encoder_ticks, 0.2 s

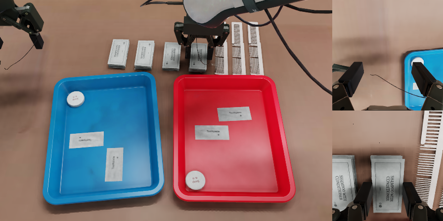R joints 31 48 8 -81 -8 128 46, 581 -91 27, 0 0 -100, -8 -100 0, 46. L joints -1 9 -18 -127 3 136 -21, 513 346 141, 0 0 -100, -1 -100 0, 83. Camera -3 -5 702, 51 1 -86, 0 -100 -1
2396,2597,2135,1129,1957,3506,2569,46,2033,2153,1848,601,2077,3593,1813,83

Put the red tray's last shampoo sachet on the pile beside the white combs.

2397,2597,2134,1133,1958,3502,2569,39,2033,2153,1848,601,2077,3593,1813,82
